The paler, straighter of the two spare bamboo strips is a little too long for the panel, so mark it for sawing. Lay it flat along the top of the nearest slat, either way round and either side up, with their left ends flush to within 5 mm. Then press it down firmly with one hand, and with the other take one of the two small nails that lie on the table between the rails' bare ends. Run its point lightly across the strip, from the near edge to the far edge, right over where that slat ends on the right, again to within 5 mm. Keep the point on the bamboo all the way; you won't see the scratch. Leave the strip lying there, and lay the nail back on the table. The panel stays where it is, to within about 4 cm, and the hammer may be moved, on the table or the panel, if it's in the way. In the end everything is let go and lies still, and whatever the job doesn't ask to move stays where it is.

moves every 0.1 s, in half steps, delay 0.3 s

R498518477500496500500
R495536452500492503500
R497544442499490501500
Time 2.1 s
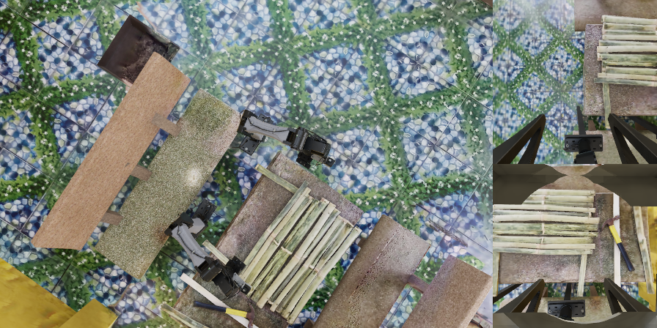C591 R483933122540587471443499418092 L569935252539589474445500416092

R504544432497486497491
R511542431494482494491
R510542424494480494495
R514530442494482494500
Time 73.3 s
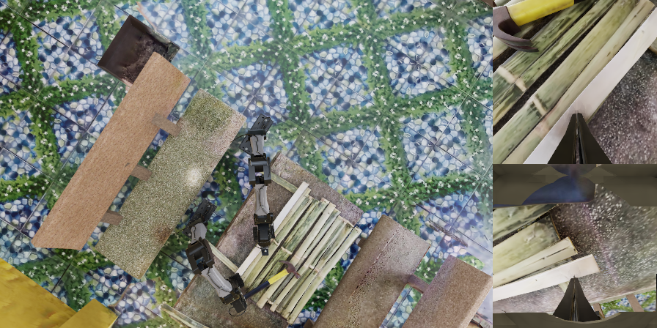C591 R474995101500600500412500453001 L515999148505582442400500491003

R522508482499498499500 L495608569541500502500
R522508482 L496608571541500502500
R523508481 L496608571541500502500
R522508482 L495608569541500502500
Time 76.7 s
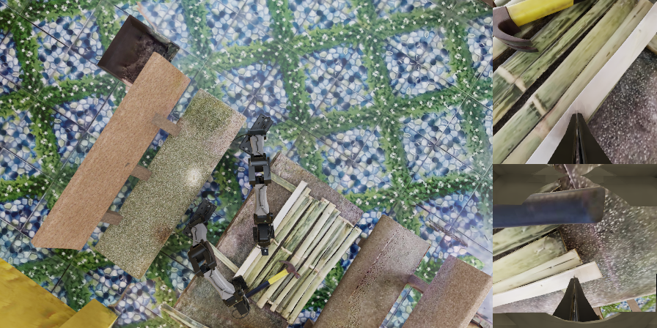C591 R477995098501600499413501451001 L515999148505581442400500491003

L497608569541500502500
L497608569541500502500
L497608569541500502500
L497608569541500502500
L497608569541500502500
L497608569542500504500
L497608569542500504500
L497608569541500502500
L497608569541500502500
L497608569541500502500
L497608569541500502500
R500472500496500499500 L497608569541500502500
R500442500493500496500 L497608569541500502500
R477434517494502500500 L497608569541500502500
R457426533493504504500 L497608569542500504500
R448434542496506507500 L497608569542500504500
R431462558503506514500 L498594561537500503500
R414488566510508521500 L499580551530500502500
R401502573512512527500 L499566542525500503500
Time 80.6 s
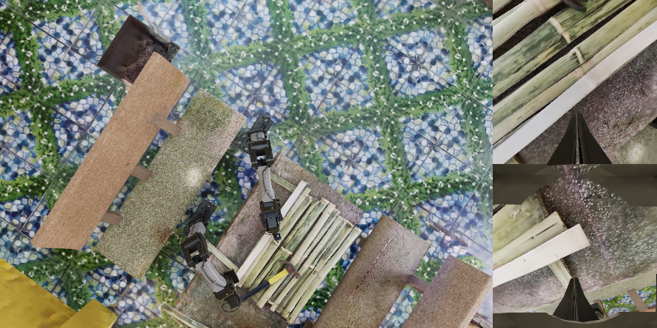C591 R467992107500600499410499456001 L525990172510589456405495468003

R500494492 L544486580513474502500
R500494492 L543484581513474502500
R499494493 L541488586514474503500
R497498497 L549492603518470505500
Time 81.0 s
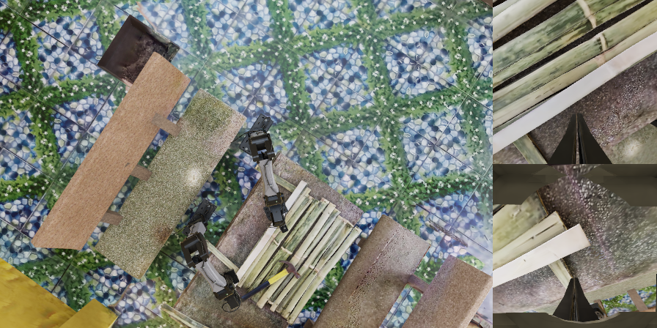C591 R467992107500600499410499456001 L531989182513591461410495457003

L540490584514476503500
L537490584514476503500
L535492591515476504500
L544492605518472505500
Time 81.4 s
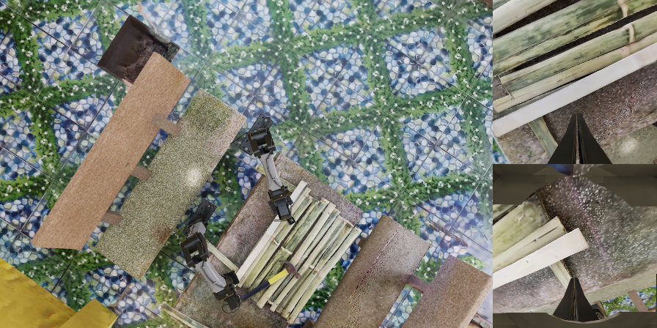C591 R468991106500600498410499456001 L538989192515593467415495447003

L533490585515476504500
L530492585515478504500
L528494590517478506500
L534496598517474506500
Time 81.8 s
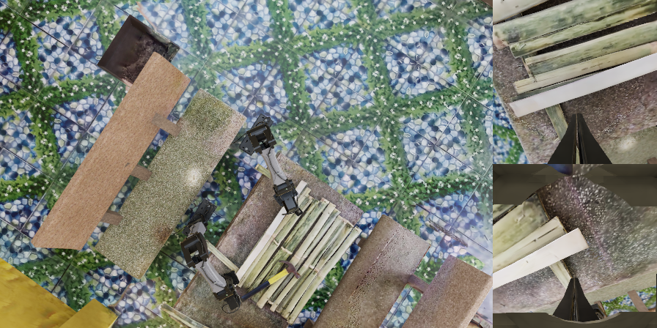C591 R468991106500600498410499456001 L544989202516595474422496438003

L527492588515478504500
L514504572514484503500
L508514560513490504500
L506520552511490503500
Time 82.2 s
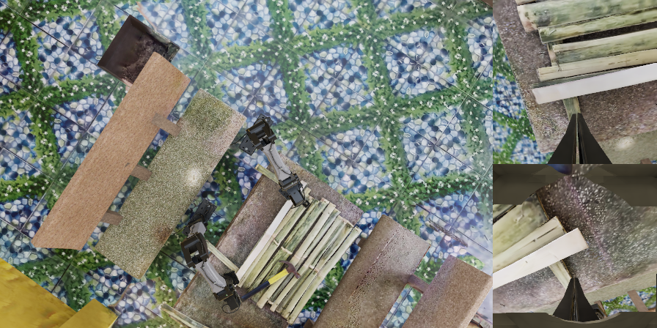C591 R467991106500600498410499456001 L550989211517596479430497429003

L509514544510492502500
L508510537508494500500
L509506530507494499500
L511506528506496497500
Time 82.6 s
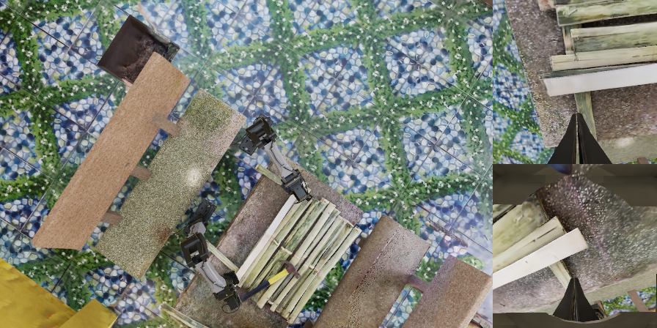C591 R467991106500600498410499456001 L551992218515598484434498425003

L512506527506496497500
L514508526506494497500
L514504523504496496500
L512500519
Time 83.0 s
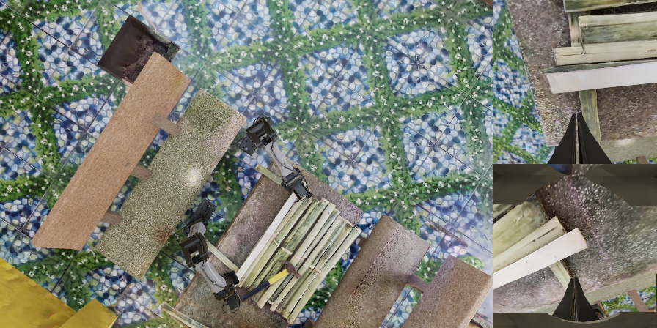C591 R467991106500600498410499456001 L551995221514598487436499423003

L511498517
L510496516
L510496516
L508496517
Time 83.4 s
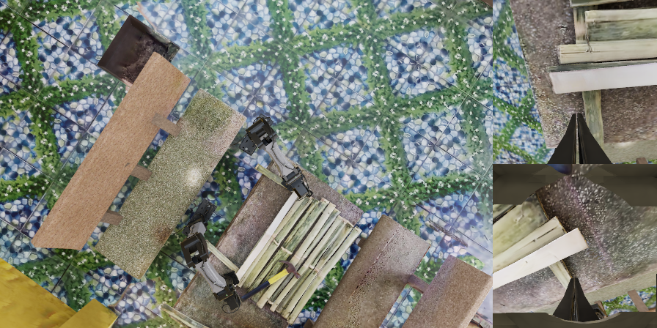C591 R467991106500600498410499456001 L551996222514598487437499423003

L508496517
L508496517
L508496517
L508496517
L507496516
L503496514
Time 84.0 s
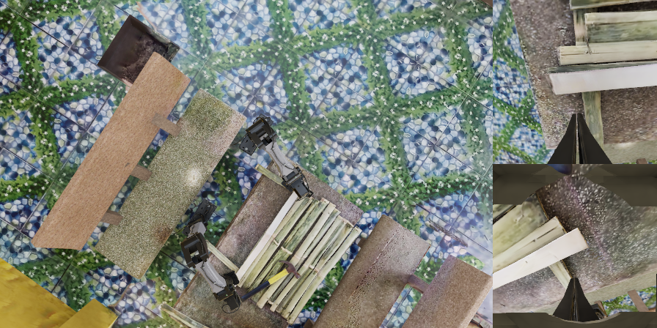C591 R467991106500600498410499456001 L552996221515598487437499423003

L498496510
L496496507
L497496506
L496496504
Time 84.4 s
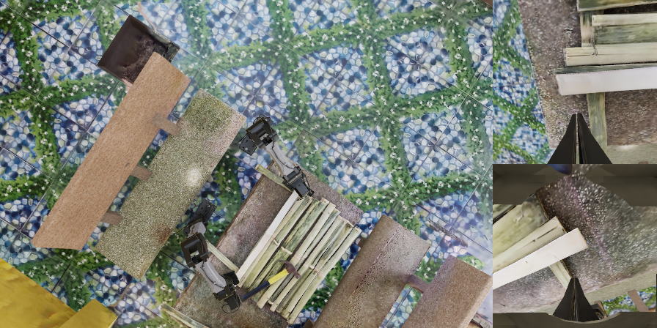C591 R467991106500600498410499456001 L553996223516598488437501422003

L496496504
L496496504
L496496504
L496496504
L497496503
L496498504
L496500504
L496500504
L496500504
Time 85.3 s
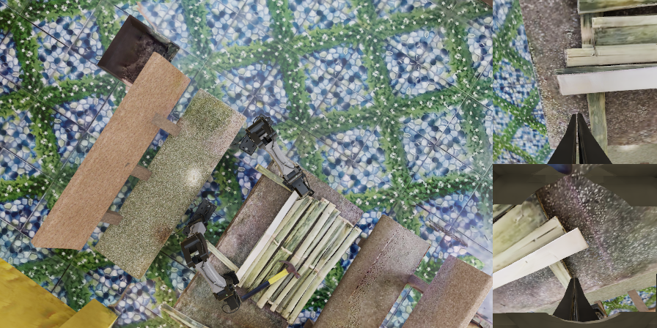C591 R467991106500600498410499456001 L553995223517598488437501422003

L496500504
L501518501
L507534499
L509532497
L516536490
L520538483
L520540483
L522534482
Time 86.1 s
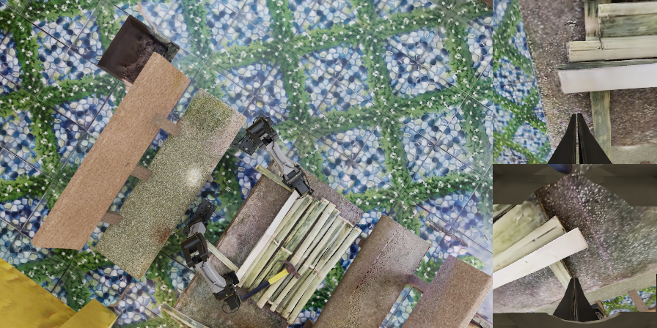C591 R467991106500600498410499456001 L553998224516598489437502422003

L522526479
L519520479
L520514478
L523508475
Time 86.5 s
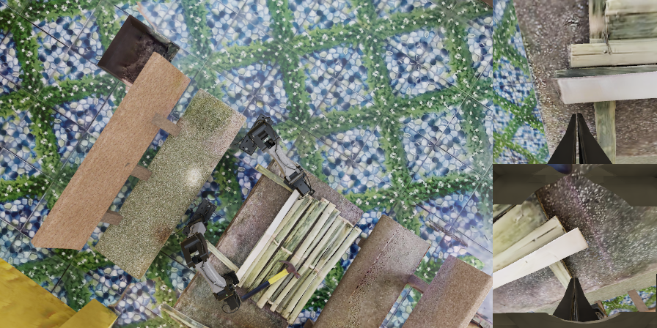C591 R467991106500600498410499456001 L555999224516598490438502422003

L526506472
L529502467
L525500468493500498500
L520500472
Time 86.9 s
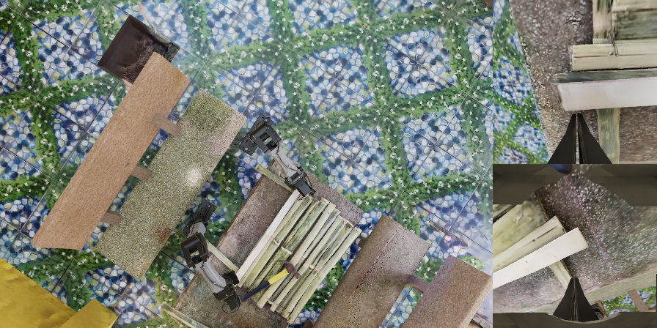C591 R467991106500600498410499456001 L556999224515598491437503422003

L516502476
L516502476
L515502475
L512500478
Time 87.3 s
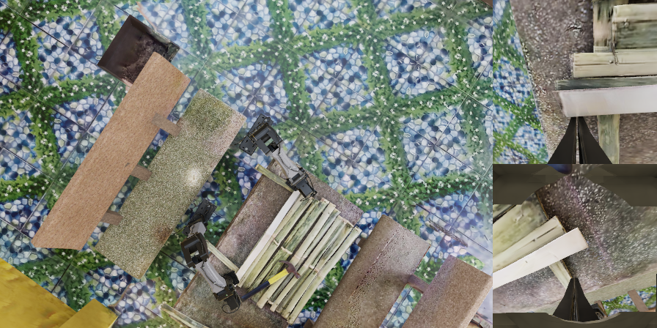C591 R467991106500600498410499456001 L557999223515598491438503422003

L509500480
L509500480
L509500480
L509500480
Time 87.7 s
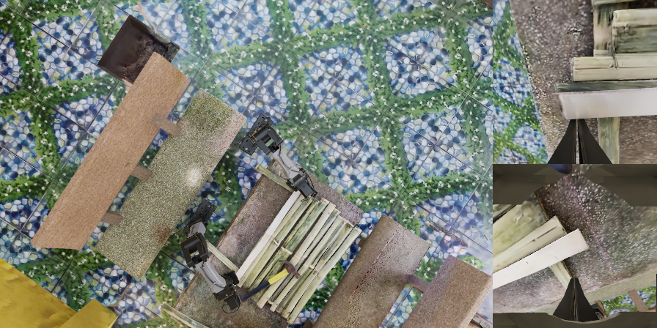C591 R467991106500600498410499456001 L558999222515598491438503422003

L509500480
L507500485
L504500490
L500500494
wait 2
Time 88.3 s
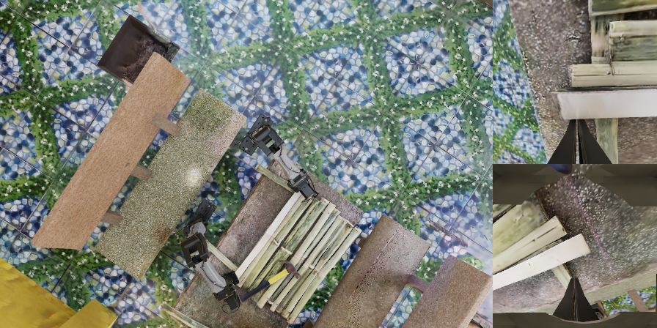C591 R467991106500600498410499456001 L559999221516598490438502422003

hold
L489480505
L480462514
L476428501499506499500
L473394484494512497500
L467406457490522493500
L451440441489530491500
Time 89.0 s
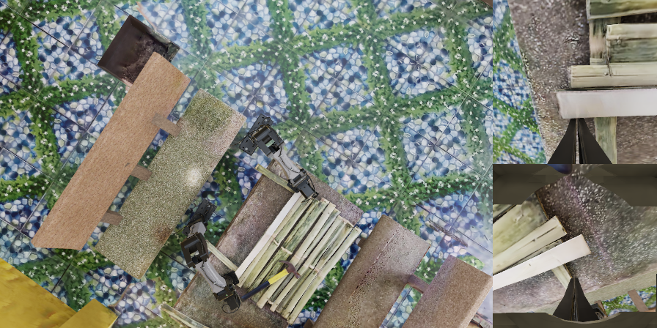C591 R467991106500600498410499456001 L559999220516598489438501422003

L446480458494528497500
L451490453493530496500
L459490443489530491500
L467490443487528490500
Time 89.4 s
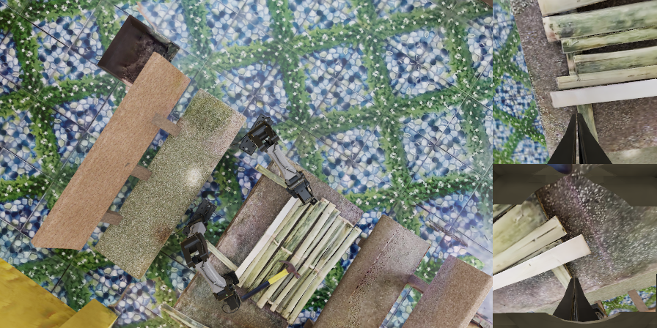C591 R467991106500600498410499456001 L557990212520596480430500428003

L466490430483530488500
L467492423482532487500
L473494432483528488500
L471498427483530488500
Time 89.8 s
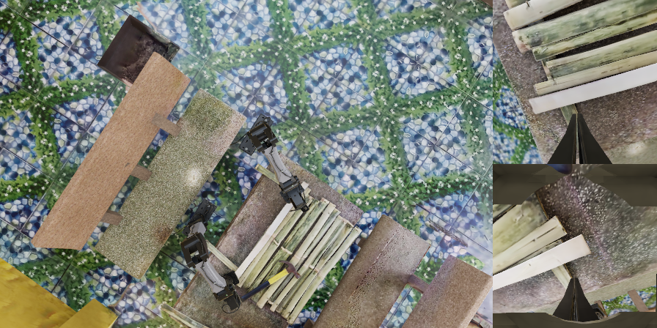C591 R467991106500600498410499456001 L551989204520594473421499439003

L476498432483528488500
L474498433485526490500
L478496443486522491500
L485504459489516494500
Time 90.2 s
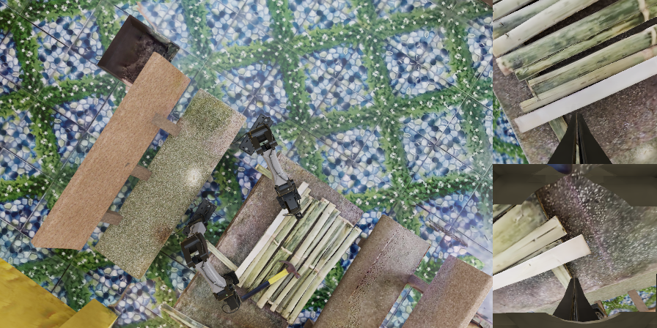C591 R467991106500600498410499456001 L547989195520591464413500451003

L491510467489512494500
L490516476492508497500
L489522483494508497500
L486530491499506499500
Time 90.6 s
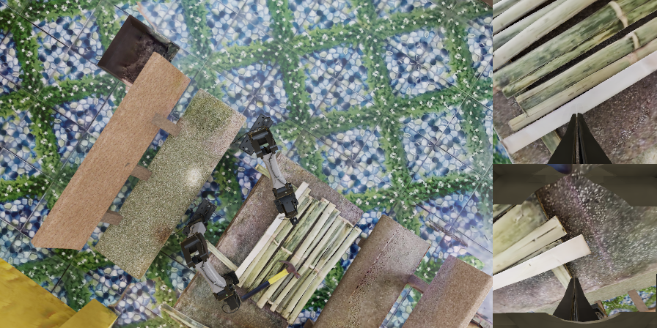C591 R467991106500600498410499456001 L545990188519589458409500459003

L485534496500506500500
L483534497
L484530498
L484524498
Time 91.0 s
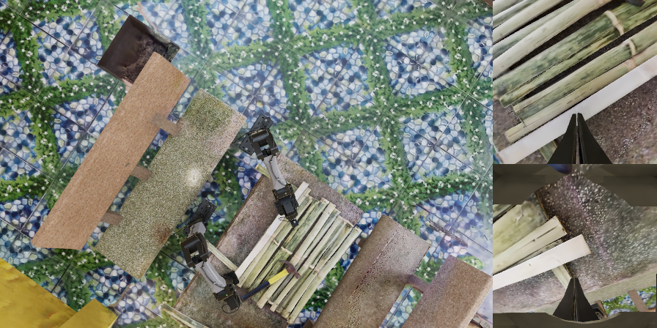C591 R467991106500600498410499456001 L545991185520587455408501461003

L486518500
L486516503
L484516504
L484516504
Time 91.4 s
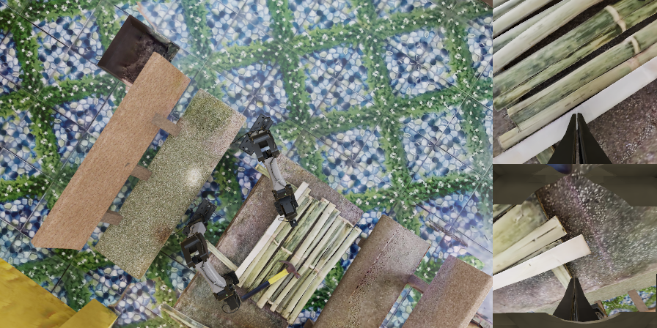C591 R467991106500600498410499456001 L545994185520587454408501461003

L484518504
L486518505
L486518505
L484518507
L484518507
L484518507
L486516505
L486516505
L487512504
L490510501
L489510503
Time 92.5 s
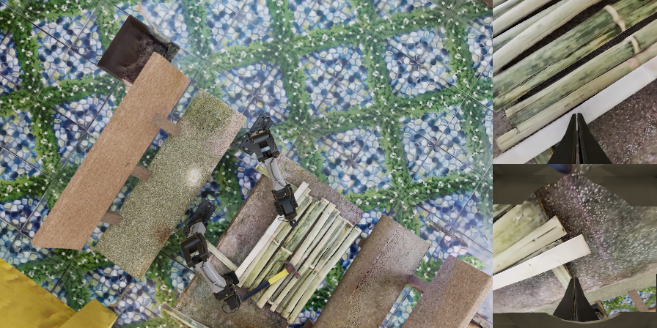C591 R467991106500600498410499456001 L544994185520587454408501461003

L491508503
L494506503
L496506501
L496506501
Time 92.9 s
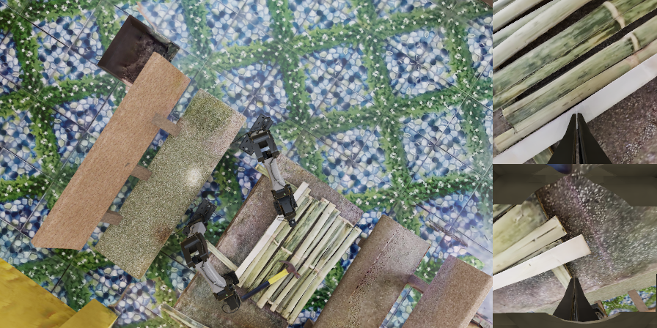C591 R467991106500600498410499456001 L544995185519587454408501462003

L496506501
L496506501
L494506503
L496506501
L496504501
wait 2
L496510501
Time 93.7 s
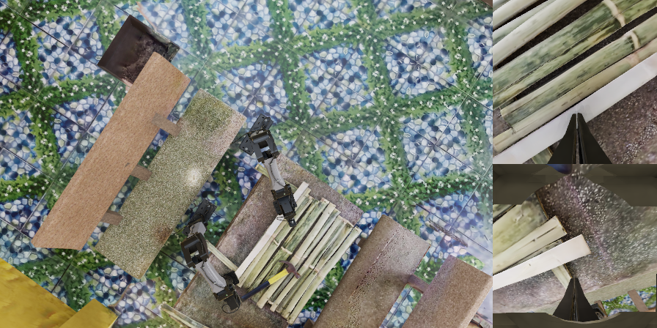C591 R467991106500600498410499456001 L543995185519587455407501462003

L496518501504502501500
L494524503507502502500
L496524501508502503500
L496522501508502503500
L496520501508500503500
L494524508510500504500
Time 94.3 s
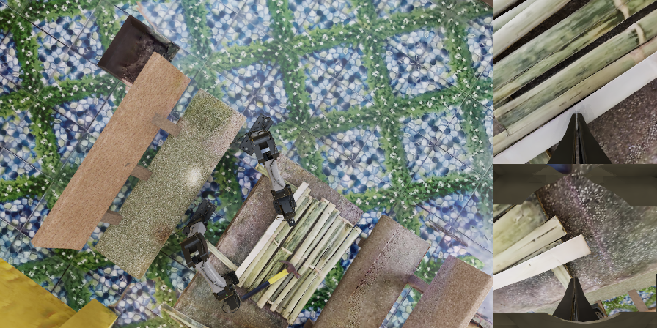C591 R467991106500600498410499456001 L543998185518588456407501463003

L490532518514500506500
L485546531520500509500
L482558542527500510500
L476570553531500512500
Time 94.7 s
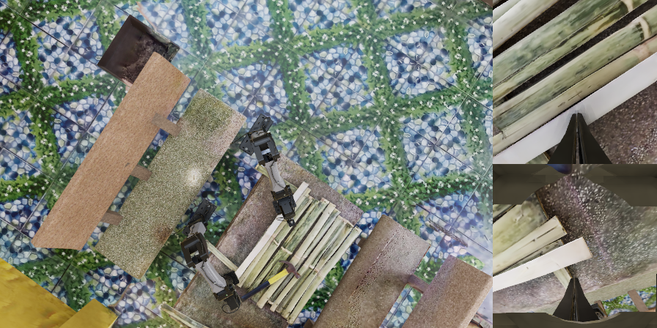C591 R467991106500600498410499456001 L543999185518589457407501463003

L474580562535500513500
L472588569539500515500
L471588570539500515500
L472586569539500515500
L473586567537500515500
R506502494 L472586569535500513500
R510502490 L472586569534500512500
R516504488500498500500 L471586570532500513500
R519502485 L471586570531500512500
R517500489 L471586570532500513500
R517500489499498499500 L471586573532500513500
R519500490500496497500 L471586573531500512500
R517500492 L471586573532500513500
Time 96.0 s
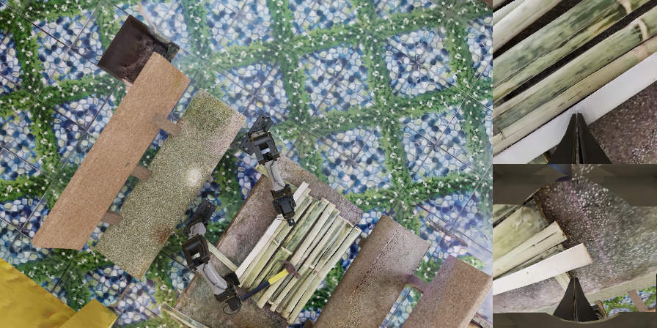C591 R468992104500600499410499456001 L543999185518588455407501463003

R514500495 L471588573535500513500
R513500499 L471588573537500515500
R513498499 L471588573537500515500
R513498499 L471588573537500515500
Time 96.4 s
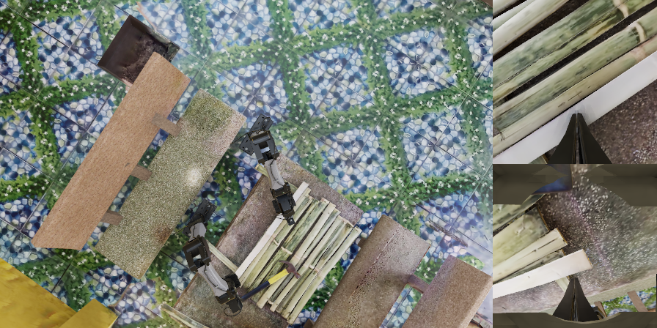C591 R469992102500600499410499456001 L543999185519586453407501463003

R513498499 L471588573539500515500
R513500499 L471588573539500515500
R513500499 L471588573539500515500
R513500499 L471588573539500515500
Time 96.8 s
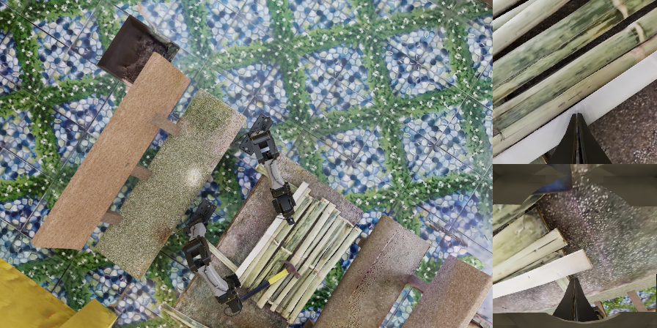C591 R469992102500600499410499456001 L543999185520586452407501463003

R513500499 L471588573539500515500
R513500499 L471588573539500515500
R510498499 L471588573539500515500
R508498500 L471588573539500515500
R508498500 L471588573539500515500
R508500500 L471588573539500515500
R508500500 L471588573539500515500
R508500500 L471588573539500515500
R508500500 L471588573539500515500
R508500500 L471588573539500515500
R507500499 L471588573539500515500
R506498497 L471588573539500515500
R503498497 L471588573539500515500
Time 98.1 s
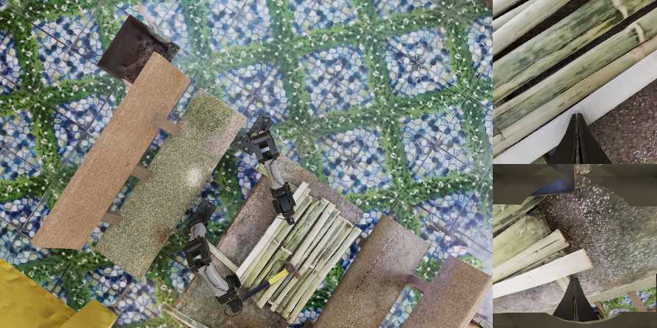C591 R470993102500600499410500456001 L543999185520586452407501463003

R503500497 L471588573539500515500
R503500497 L471588573539500515500
R503500497 L471588573539500515500
R503500497 L471588573539500515500
R493496504499502499500 L471588573539500515500
R481496512 L471588573539500515500
R471494519500506500500 L473576565535500513500
R463492528500506500500 L478566555528500512500
R469486522497506500500 L482552542522500509500
R474486514496506499500 L487536529517500506500
R481490510 L493520518510500504500
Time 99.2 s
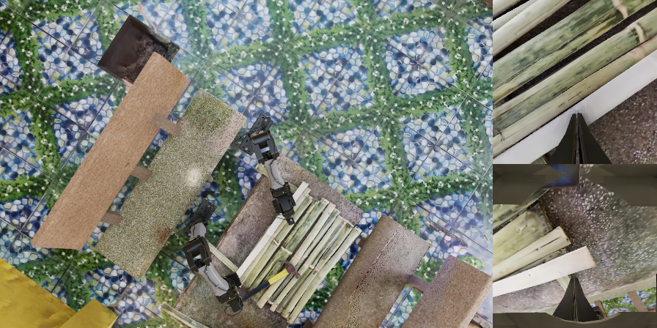C591 R470993104500600501410500456001 L543999185520586452407501463003

R481494510 L497504503503500500500
R481494510 L497478503
R483494508 L496452501
R483494508 L478442480504506501500
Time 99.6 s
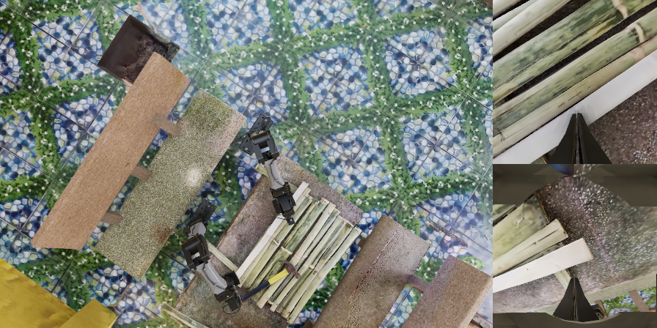C591 R468992105500600500410500456001 L543999185520586452407501463003

R483494508 L462434458503512500500
R483492508 L460438453500512500500
R483492508 L457462450504512501500
R487492504 L456488451508512503500
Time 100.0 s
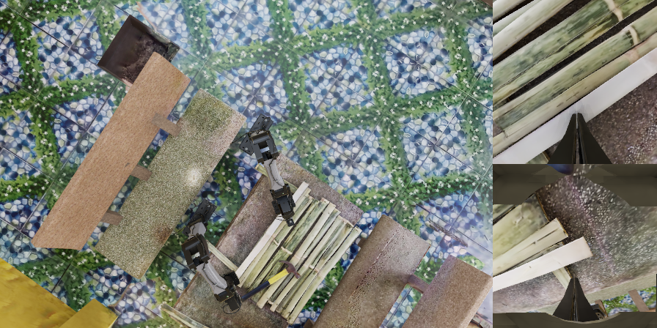C591 R468992105500600500410500456001 L541996183518586453406501465003

R490494504 L453500448508512503500
R490496504 L451498447507512502500
R490496504 L457490447504510501500
R490496504 L465488450503508500500
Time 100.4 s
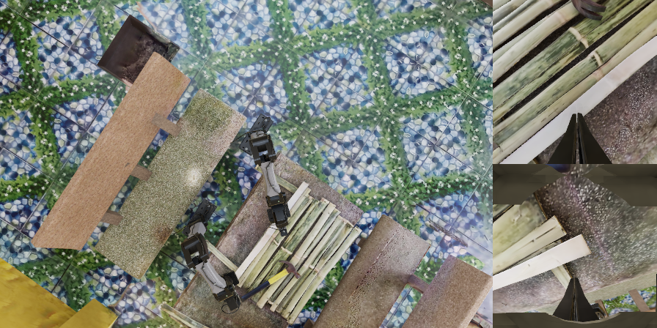C591 R467992106501600500410500457001 L533990173514585450403501474003

R490496504 L474488461504506501500
R490496504 L483492477
R491496503 L492502489
R494496503 L494510494
